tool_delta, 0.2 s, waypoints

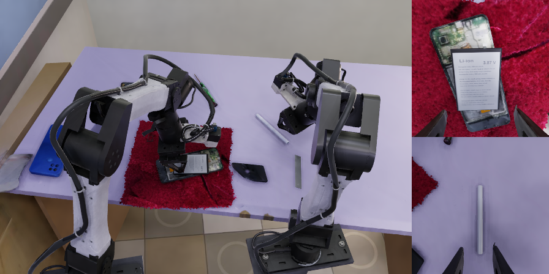R 207 924 769, -35 83 43, 79 2 61, 31. L -63 945 673, 19 98 -2, 0 -2 -100, 73. Camera 997, 0 79 61, 100 0 0

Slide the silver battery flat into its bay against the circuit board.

R500500500500500500499 L500499500500500500499
